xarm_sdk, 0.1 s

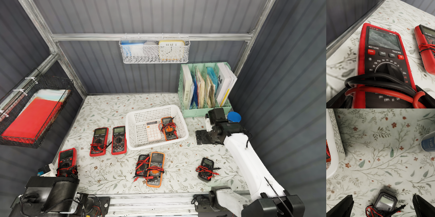R 263 -292 150, 33 -1 -94, -1 -100 1, 87. L 152 455 32, 86 13 -49, 29 -92 26, 86. Camera -52 -58 798, 63 -1 -77, -2 -100 0
right.set_servo_cartesian([263.4, -291.9, 149.6, 179.6, -19.2, -0.2])
right.set_gripper_position(849)
left.set_servo_cartesian([151.9, 454.7, 31.8, 151.7, -56.4, 41.7])
left.set_gripper_position(845)

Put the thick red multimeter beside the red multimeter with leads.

right.set_gripper_position(850)
left.set_servo_cartesian([151.2, 456.1, 31.9, 152.8, -56.3, 41.0])
left.set_gripper_position(850)
